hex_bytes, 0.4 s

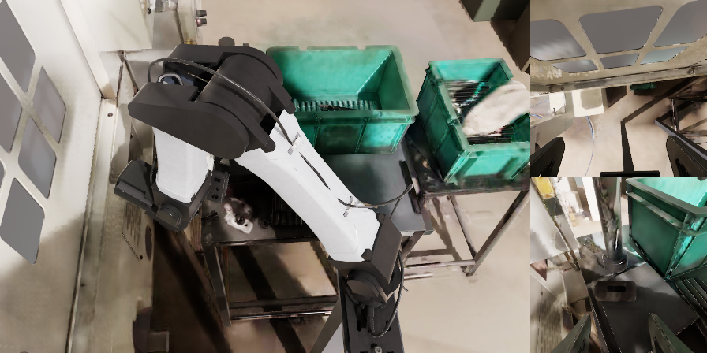R -90 672 478, 26 39 88, 95 6 -30, 53. L -116 304 -226, -49 87 1, 2 0 100, 92. Camera 776, 1 84 54, 100 -1 0

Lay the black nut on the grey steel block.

6959CE6BE99A76F6C6965800800800800800800000
